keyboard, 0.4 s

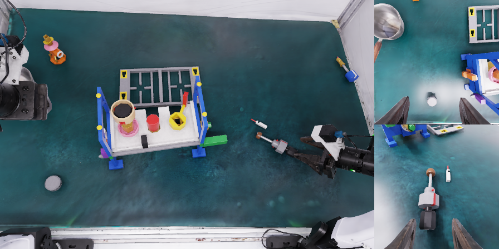R 340 678 272, -74 52 43, 49 -4 87, 49. L -294 502 283, 0 91 40, 100 -1 1, 61. Camera 724, 4 90 44, 100 -5 0

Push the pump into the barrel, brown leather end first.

R> a1 x1
